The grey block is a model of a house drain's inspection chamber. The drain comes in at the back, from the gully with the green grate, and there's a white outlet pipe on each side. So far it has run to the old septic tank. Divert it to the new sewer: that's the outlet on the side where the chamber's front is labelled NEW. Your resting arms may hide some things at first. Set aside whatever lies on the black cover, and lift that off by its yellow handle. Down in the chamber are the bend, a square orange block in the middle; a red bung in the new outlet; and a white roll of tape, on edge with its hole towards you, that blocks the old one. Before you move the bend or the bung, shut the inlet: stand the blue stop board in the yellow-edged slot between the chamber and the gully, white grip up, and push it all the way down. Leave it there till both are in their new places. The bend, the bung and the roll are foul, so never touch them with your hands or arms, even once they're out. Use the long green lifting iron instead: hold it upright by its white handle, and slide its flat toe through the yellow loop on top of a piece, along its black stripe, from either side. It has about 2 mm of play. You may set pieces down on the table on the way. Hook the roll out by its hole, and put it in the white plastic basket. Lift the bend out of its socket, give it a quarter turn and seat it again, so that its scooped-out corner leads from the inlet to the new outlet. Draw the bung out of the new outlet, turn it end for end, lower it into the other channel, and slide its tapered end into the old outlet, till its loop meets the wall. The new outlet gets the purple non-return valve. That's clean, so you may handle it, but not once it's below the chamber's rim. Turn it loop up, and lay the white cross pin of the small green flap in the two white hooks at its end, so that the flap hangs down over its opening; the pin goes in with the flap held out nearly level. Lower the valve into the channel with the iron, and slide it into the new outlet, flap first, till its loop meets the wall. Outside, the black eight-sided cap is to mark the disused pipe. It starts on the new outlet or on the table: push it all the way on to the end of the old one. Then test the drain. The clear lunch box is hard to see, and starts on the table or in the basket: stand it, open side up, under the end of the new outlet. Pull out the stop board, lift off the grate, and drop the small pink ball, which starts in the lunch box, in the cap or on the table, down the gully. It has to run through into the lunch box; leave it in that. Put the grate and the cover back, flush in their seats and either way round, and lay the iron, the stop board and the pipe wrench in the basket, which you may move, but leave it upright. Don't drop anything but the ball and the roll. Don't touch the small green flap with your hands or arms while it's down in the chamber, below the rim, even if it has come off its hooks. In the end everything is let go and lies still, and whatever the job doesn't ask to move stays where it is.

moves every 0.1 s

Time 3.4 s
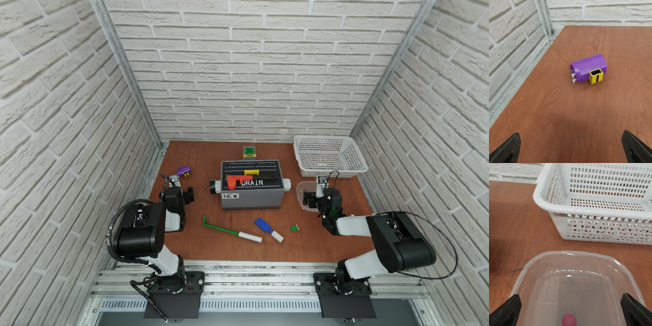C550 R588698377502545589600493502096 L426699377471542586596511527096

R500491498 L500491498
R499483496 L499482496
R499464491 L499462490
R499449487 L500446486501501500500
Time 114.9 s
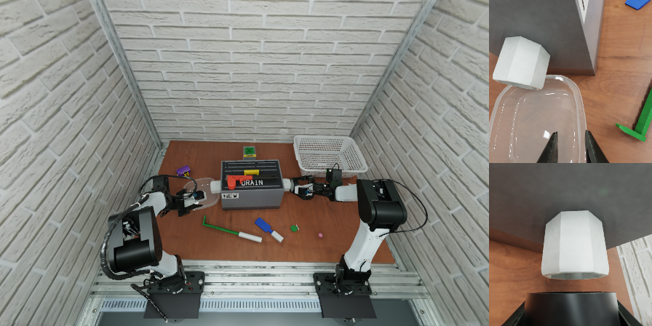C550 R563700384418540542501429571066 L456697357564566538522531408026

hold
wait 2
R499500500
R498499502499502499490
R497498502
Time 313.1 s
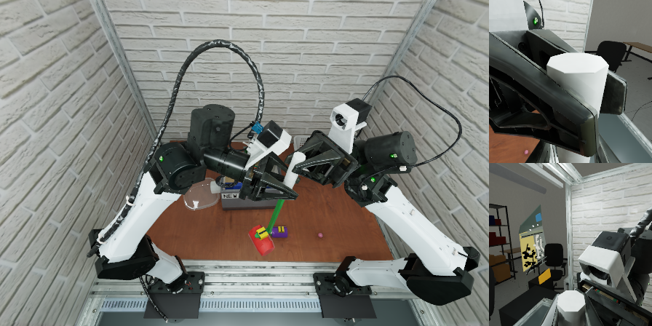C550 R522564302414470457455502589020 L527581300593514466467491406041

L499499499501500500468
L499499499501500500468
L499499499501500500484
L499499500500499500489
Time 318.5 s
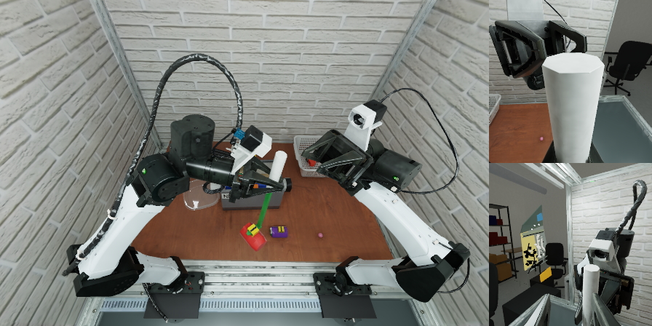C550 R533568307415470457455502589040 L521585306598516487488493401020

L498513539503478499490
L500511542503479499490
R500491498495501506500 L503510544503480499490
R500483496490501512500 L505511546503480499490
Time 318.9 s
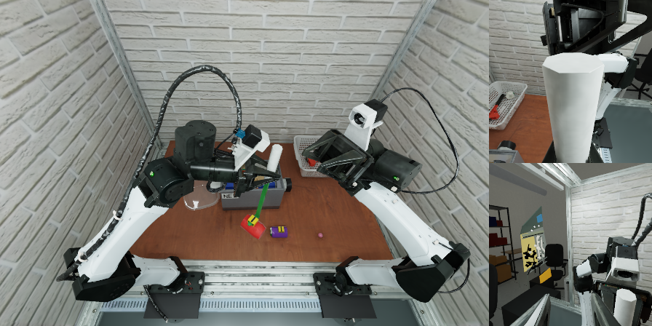C550 R533566307415467458455503589040 L522592318598518506507494400020

R498481501484504517500 L505509545503481499490
R496482507480506519500 L505507545503482498490
R493490519476511518500 L506506545503483498490
R490496529475515516500 L506506544503483498490
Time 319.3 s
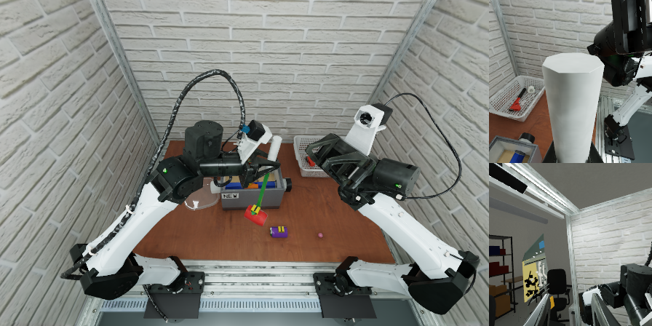C550 R532561305423446467455511589040 L524596330596520522524495403020

R489507536474519512500 L506505543504484498490
R489513538476523509500 L506504544504484498490
R489522537478525505500 L505497545505484497490
R490527535480526501500 L504491545506484495490
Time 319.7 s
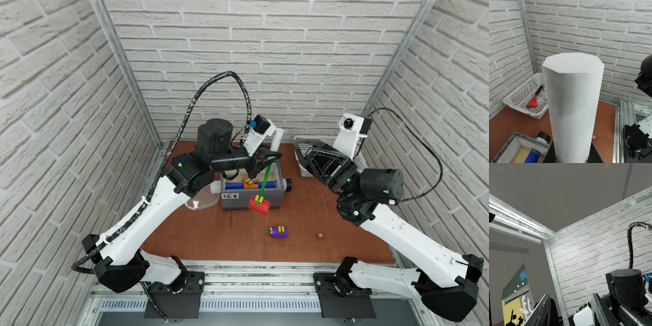C550 R528565314425434497469532589040 L527600342591521535537497407020

R492533532483526497500 L504490544506485495490
R493537529486526495500 L503487542507486495490
R494541526489525492500 L504486542507486495490
R495543523491523490500 L504486542507486495490
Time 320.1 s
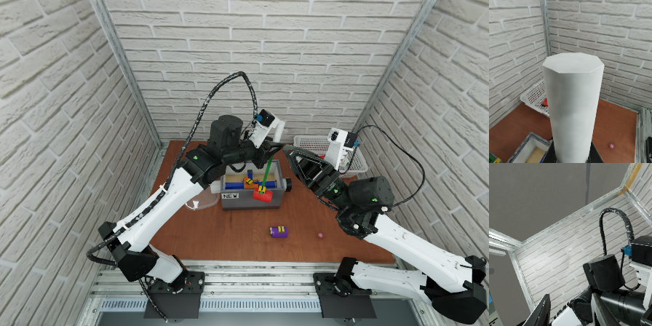C550 R525576323424440526491549587040 L530603355586521547548498412020

R497541519493521488500 L504487543507486495490
R500539514495519488500 L504488544506486495490
R501540510496518487500 L503488543507487494490
R503542508497518486500 L503488541507487494490
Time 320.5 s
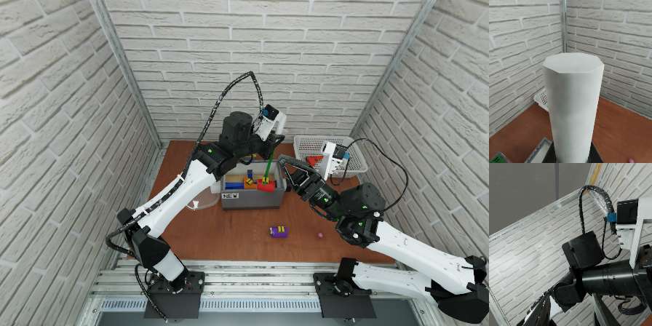C550 R524590328424454546514558580040 L533607368580521556558500418020

R503543507498517484500 L503490544507487494490
R505542507500517484500 L504489548507486495490
R506540505501516483500 L504491551507486495490
R507540503501514483500 L504493551507485495490
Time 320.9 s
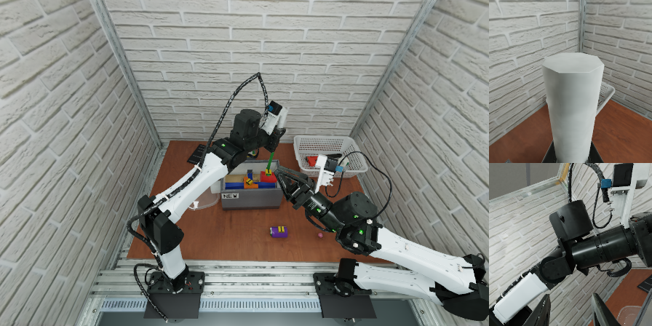C550 R525604330427470562538557573040 L537612383573521565566501425020

R509540502502513482500 L499497533508488495490
R510541501502513481500 L495499515509492495490
R510539500503512481500 L496507503509495496490
R510537499503511481500 L498515499509497497490
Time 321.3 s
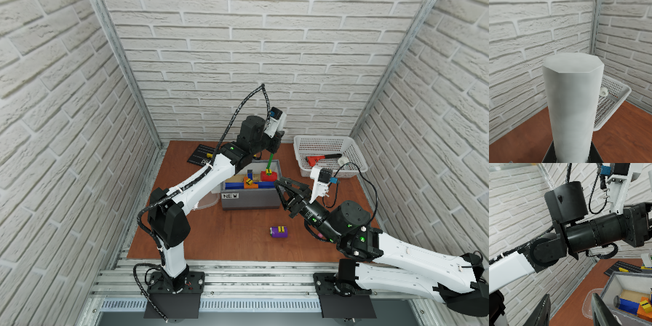C550 R528617331432485572558549565040 L538624390568523570571503430020

R513538499504511480500 L497503497509498496490
R515540499504511478500 L496488496510498494490
R516538498505511478500 L496470495511499492490
R516535498505510479500 L496464494511499492490
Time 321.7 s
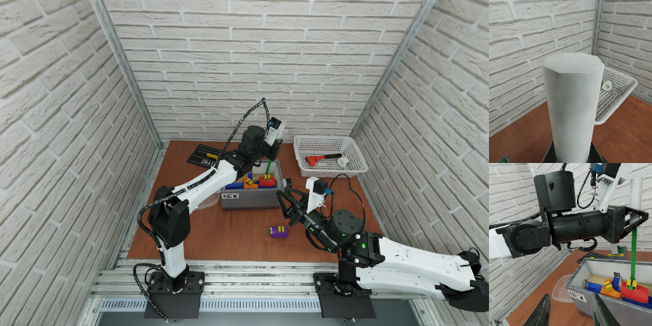C550 R533630331440498580575534557040 L539632391567523570572503430020

R518537497506510477500 L495465493510499494490
R521539497506510475500 L495468492509499495490
R520535497507510476500 L495471492508499495490
R519529498507509479500 L495472492507499496490
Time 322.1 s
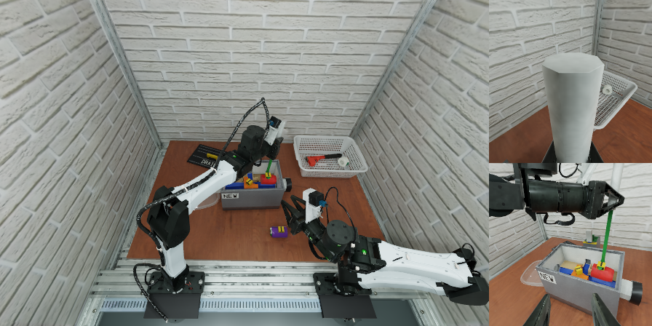C550 R539642330450508586586512549040 L539629390568519571572504431020

R512520499505506485500 L495474493507499496490
R507513499504503490500 L496481496505499497490
R502505499503500495500 L498492499
R499503498502498498500 L500504502
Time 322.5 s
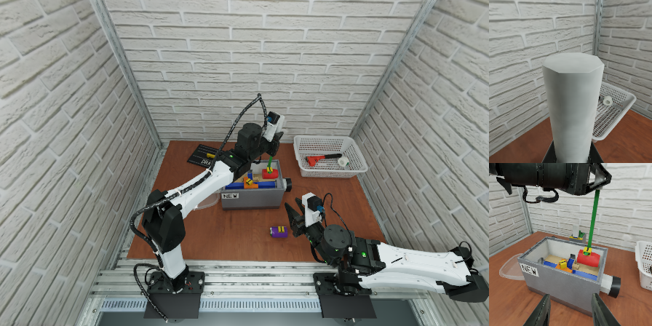C550 R542645331457510590590501544040 L537621389568511573573506432020

R497502497501497499500 L502509502
R496501497501496500500 L502509502
R496501497501496500500 L502509502
R496500497501496501500 L502508502
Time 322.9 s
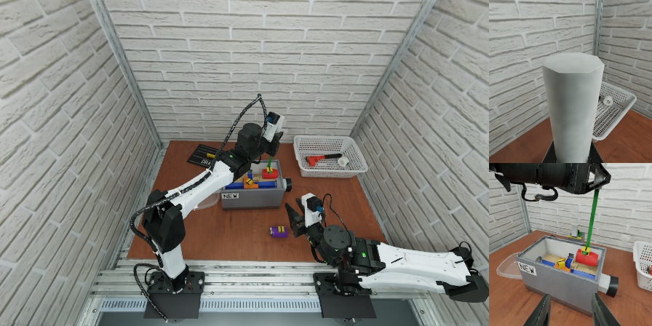C550 R543646331457510590590499543040 L537621389567511573573506432020

R495500497501496501500 L502508502
R495498497500497502500 L502508502
R496497498500497502500 L502508502
R497497498 L502508501
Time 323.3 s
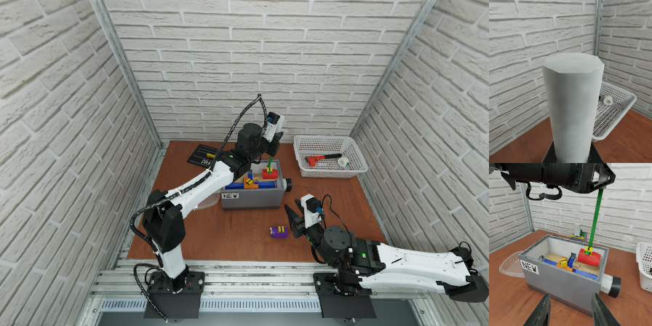C550 R542646330455510589589499546040 L537622389567512573573506432020

R498497499 L501507501
R499498500 L501505501
L501502500
hold
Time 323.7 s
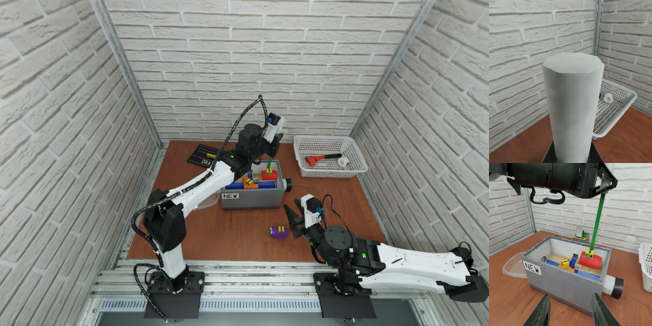C550 R541646330454509588588500547040 L538623389567514573573506432020

hold
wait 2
L497503497502500498490
L494508493504500496490
L491513490505499495490
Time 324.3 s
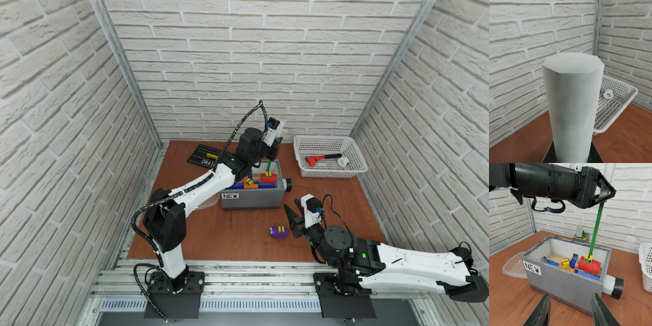C550 R541646330453509588588500547040 L538631389567517572573505431020

L488504486508499492490
L493494492509499492490
L497495499507499494490
L500499506504498497490
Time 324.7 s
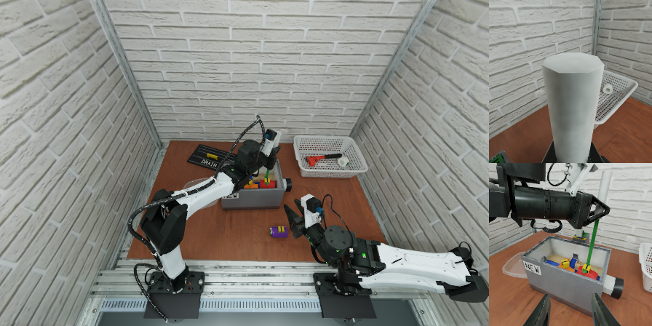C550 R541646330453509588588500547040 L537638387567514573573505431020

L502503507502499498490
L502507508501499499490
L502508507500499500490
L501505505
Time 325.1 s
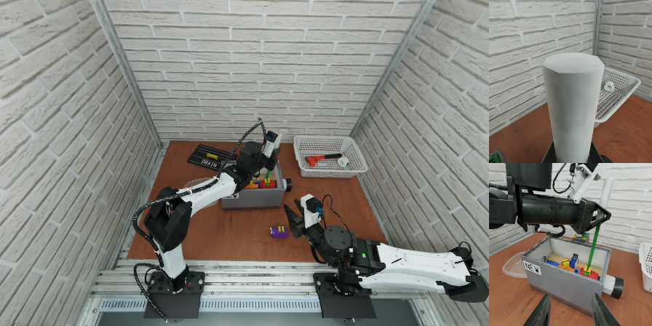C550 R541646330454509588588500547040 L538642388567516573573505432020

L501503505
L500501504
L500499503
L500498502
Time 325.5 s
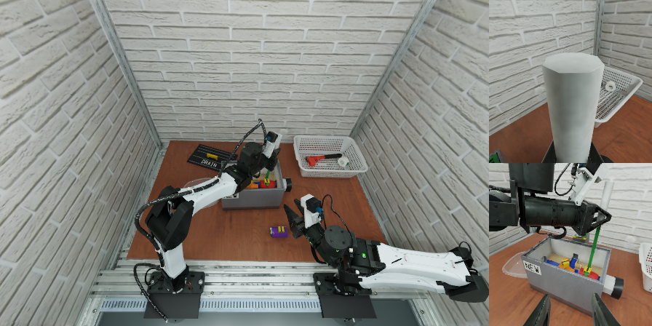C550 R541646330454509588588500547040 L538643389566516573573505432020

L499498502
L499498502
L499498502
L499499502
hold
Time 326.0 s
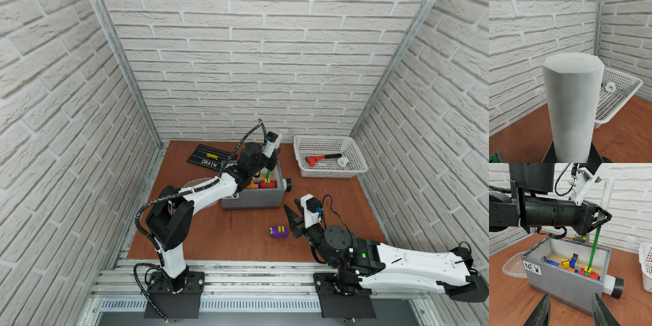C550 R541646330454509588588500547040 L538642389566515573573505432020

hold
hold
hold
hold
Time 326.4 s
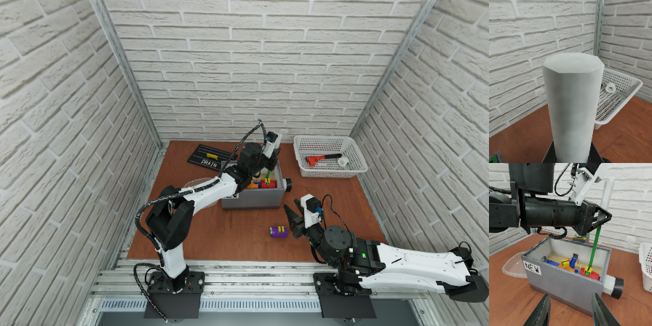C550 R541646330454509588588500547040 L538642389567514573573505432020

L502499500
L503500500
L504500500
L504499500500501500490
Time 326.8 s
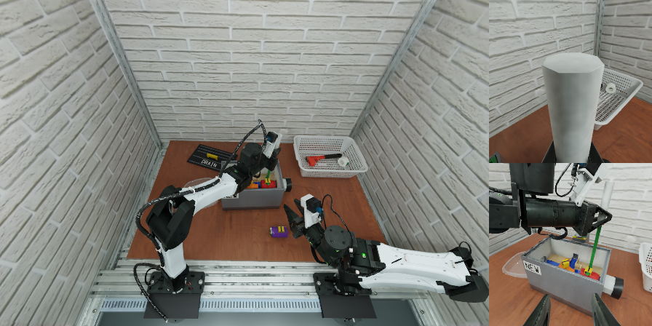C550 R541646330454509588588500547040 L538642389567514573573505432020

L503499500
L503499499
L503499500
L503499500
L503499500
L502498499
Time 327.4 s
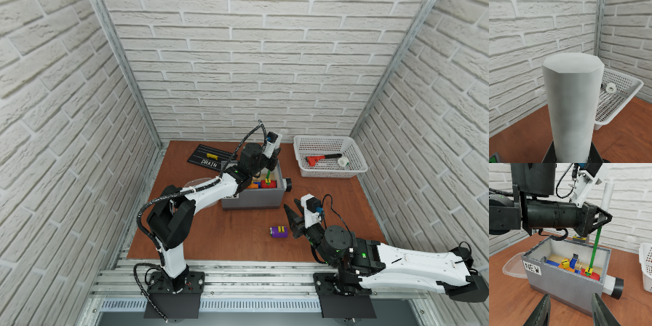C550 R541645330454509588588500547040 L539643390567514573573505432020

L502497499
L502497499
L502498499
hold
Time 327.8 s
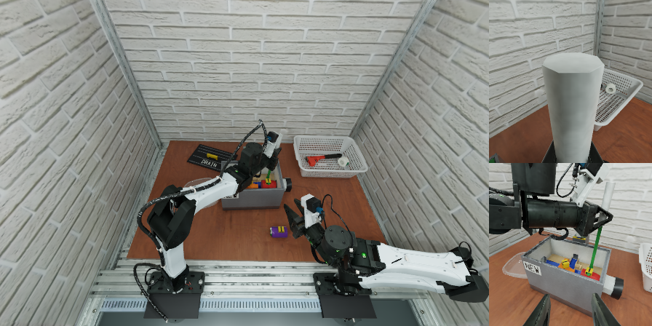C550 R541645330454509588588500547040 L539642390567514573573505432020

hold
hold
hold
L503500500
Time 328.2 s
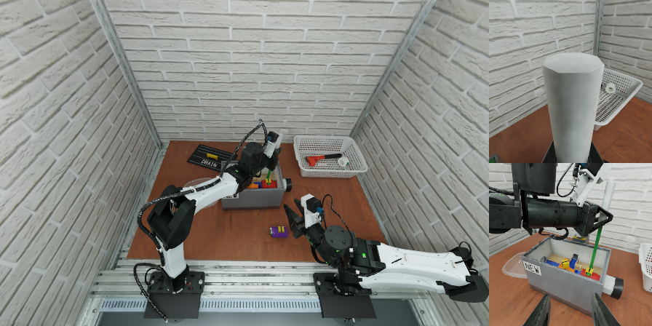C550 R541645330454509588588500547040 L539642390567514573573505432020

L506500500
L510500500500501500490
L511501500
L511502501500502500490
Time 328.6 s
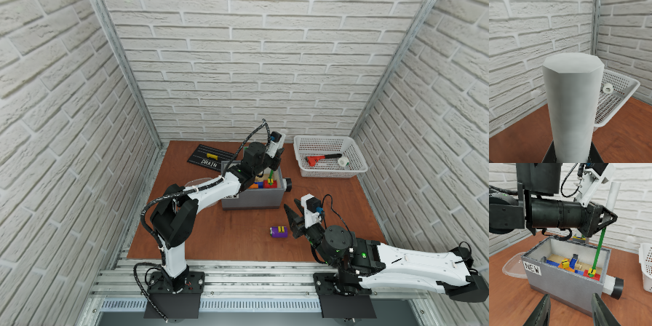C550 R541645330454509588588500547040 L542643389568514572572505431020

L511502501
L510501501
L509501500
L508501500500501500490
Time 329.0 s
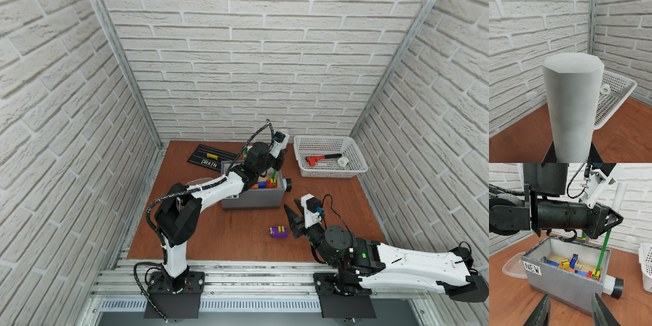C550 R541645330454509588588500547040 L546643389569514571571505430020

L507501501
L506501501500501500490
L506500500
L504500500
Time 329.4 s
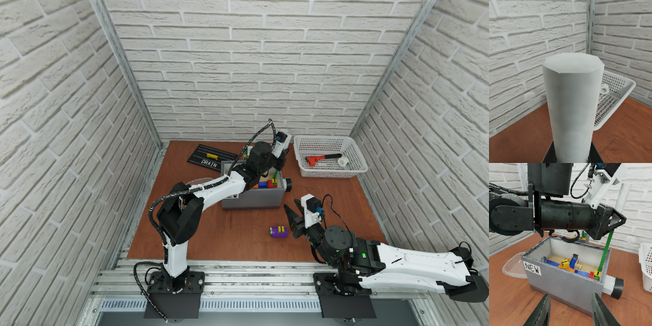C550 R541645330454509588588500547040 L547643389570515570570506429020

L503500500
L502500500
L503500500
L502499499
L502499500
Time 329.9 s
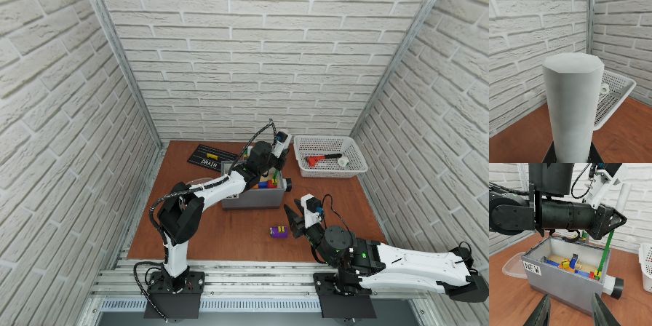C550 R541645330454509588588500547040 L548643390569515570570506429020

L502499499
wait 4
L498500506501499498490
L495500512
L493500516501497498490
L491499518501497499490
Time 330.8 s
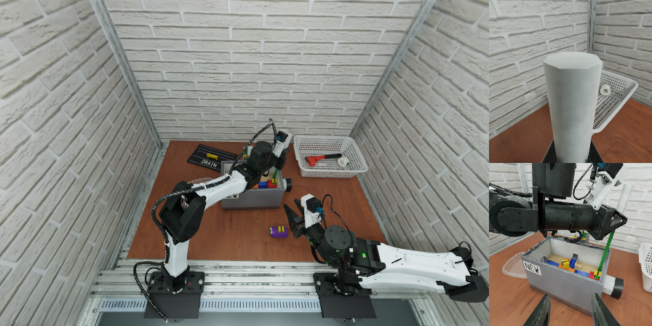C550 R541645330454509588588500547040 L548644391569514571571506430020

L491499519501497499490
L491498519501497499490
L491499519501497499490
L491499519501496499490
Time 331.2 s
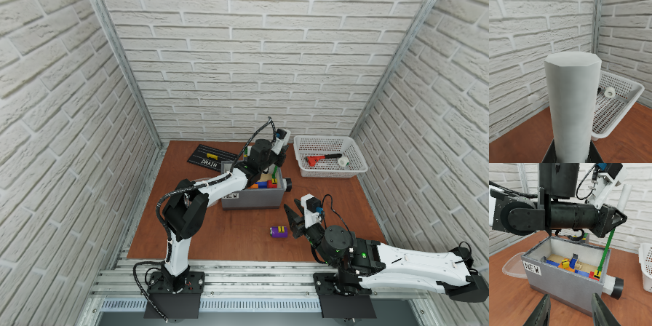C550 R541645330454509588588500547040 L548644396568513572572505431020

L492498516501497500490
L493497513
L493497510
L492498507
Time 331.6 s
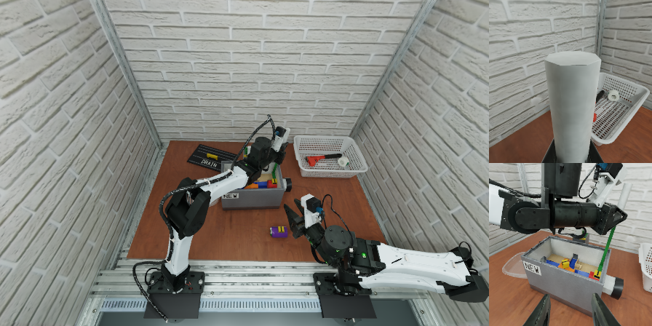C550 R541645330454509588588500547040 L547643399567511573573505432020

L492500506
L491501506
L491501506
L494501503
L494501503
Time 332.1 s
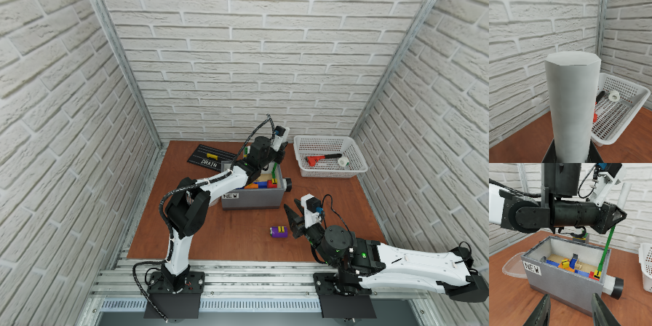C550 R541645330454509588588500547040 L547643399567511574573505432020

L495501502
L497501501
L498501500
hold
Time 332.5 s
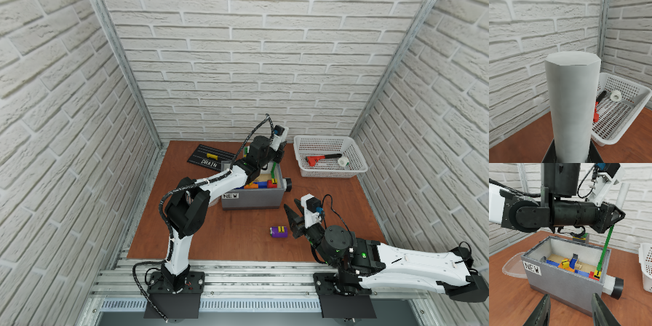C550 R541645330454509588588500547040 L546643400566512574574505433020

hold
hold
hold
hold
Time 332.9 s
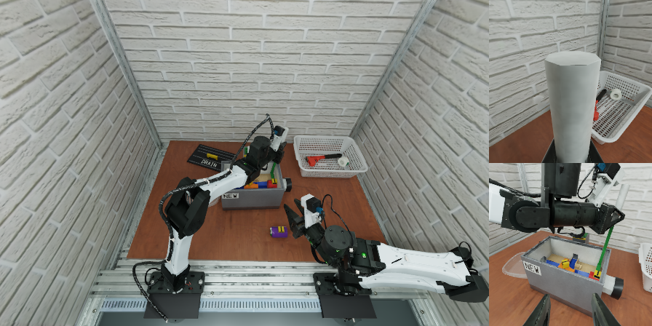C550 R541645330454509588588500547041 L546644400566513574574505433020

L500498499
L500497499
L496481495503500497490
L493464492505500495490
L492462489504500496490
L491463487502501498490
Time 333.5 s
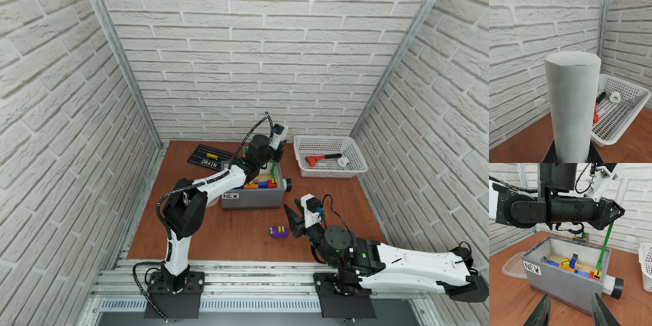C550 R541645330454509588588500547041 L545639398566511574574506433020

L501467490499503500490
L511473493495504503490
L510471496495505503490
L506474499494505504490
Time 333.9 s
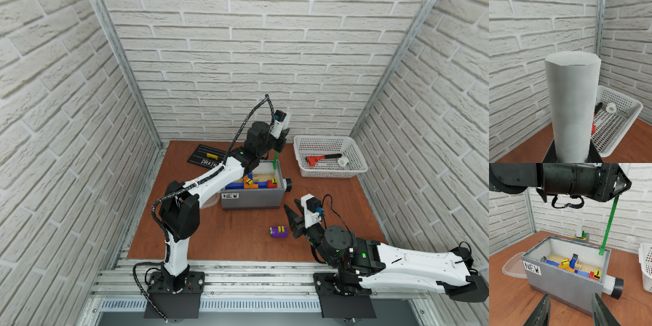C550 R541645330454509588588500547041 L545622397568507573572505431020

L500485499495512504490
L497491497496518504490
L489499495497524504490
L487498490498527503490
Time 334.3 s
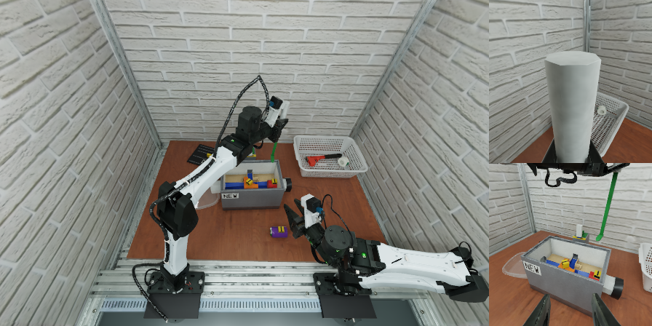C550 R541645330454509588588500547041 L540612397578508562562506422020

L488505482498531502490
L489510476497533502490
L487512472498533501490
L485511471500532500490
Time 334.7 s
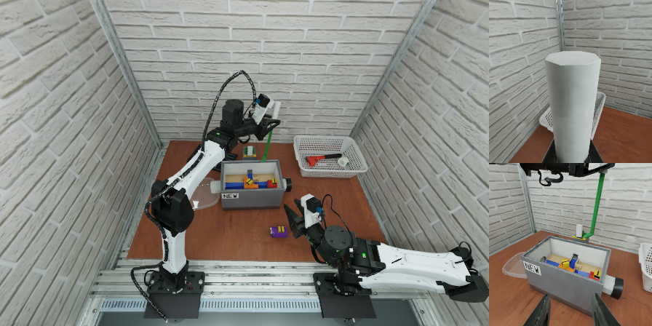C550 R541645330454509588588500547041 L533613395591509540539505408020

L483514471500530499490
L482516470500529498490
L482518473499526498490
L483518475498524498490
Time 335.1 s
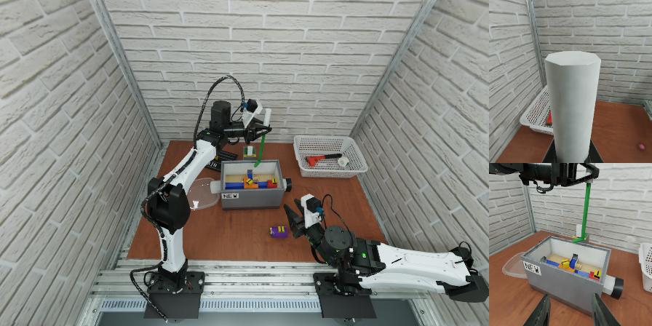C550 R541645330454509588588500547041 L526618391598508517517503401020

L488516482498518498490
L492517489498513499490
L497516493497509500490
L500515496497506500490
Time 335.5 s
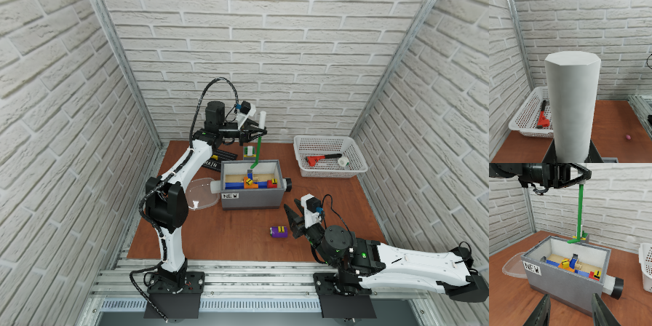C550 R541645330454509588588500547041 L523618388600506506506504400020

L502516498496504501490
L502517500496503501490
L502518501495502501490
L502517501495502501490
